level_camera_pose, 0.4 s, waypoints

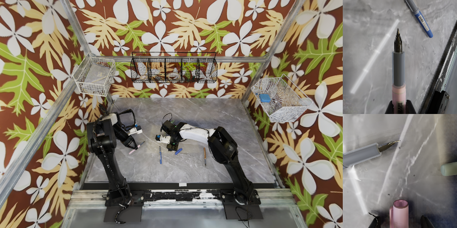R 3 870 416, -18 98 5, 22 -1 98, 37. L -221 817 387, 63 69 -35, 47 -70 -54, 10. Camera 884, 0 78 63, 100 0 0
R501718354482598505522499598037 L445704347563569465547430446010

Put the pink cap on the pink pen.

R503721353485599503523501597000 L445704347563569465547430446000
